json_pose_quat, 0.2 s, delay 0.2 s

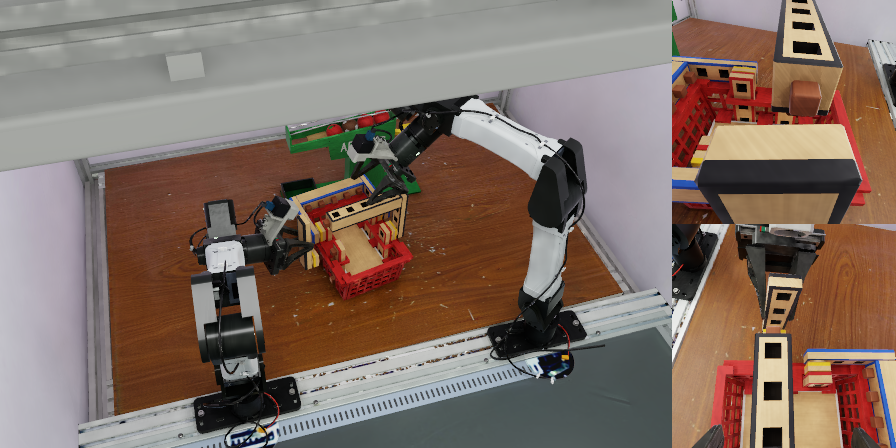R 265 1 267, -7 72 -69, 99 15 6, 71. L 238 134 170, 17 -94 -28, -97 -21 10, 31. Camera -598 311 1164, 65 -19 -74, -27 -96 1
{"right": {"position": [0.265, 0.001, 0.267], "rotation": [0.280, -0.589, -0.705, -0.279], "gripper": 0.071}, "left": {"position": [0.238, 0.134, 0.170], "rotation": [0.409, 0.641, -0.480, 0.438], "gripper": 0.031}}

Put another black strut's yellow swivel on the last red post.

{"right": {"position": [0.256, 0.004, 0.251], "rotation": [0.287, -0.595, -0.710, -0.243]}, "left": {"position": [0.234, 0.120, 0.167], "rotation": [0.401, 0.609, -0.507, 0.460], "gripper": 0.000}}
